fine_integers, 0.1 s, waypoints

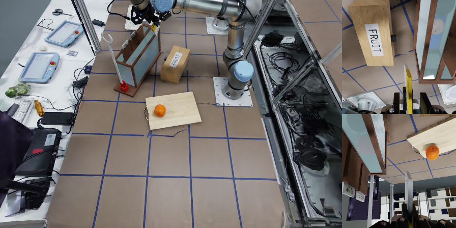R 532 171 367, 30 80 -52, -93 36 1, 7. L 552 220 413, -21 -48 -85, 93 -37 -2, 30. Camera 457 1128 1017, -2 -49 -87, -100 -2 4
53238,17069,36731,-12333,18224,7138,666,55220,22028,41291,22866,15657,-6653,2953

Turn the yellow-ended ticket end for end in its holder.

53209,17016,36721,-12439,18114,7027,39,54813,21239,39610,22799,15638,-6918,10
